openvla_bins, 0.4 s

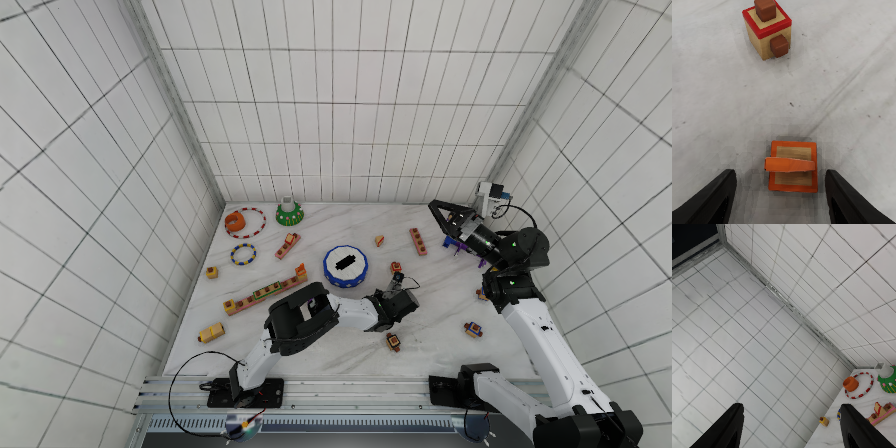R 224 -41 611, -75 -63 20, 26 0 97, 62. L 184 254 922, 28 -4 96, 91 32 -25, 56. Camera 893, 0 -65 -76

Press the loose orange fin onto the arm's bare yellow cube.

128 128 128 128 128 128 173 130 128 134 128 127 127 153
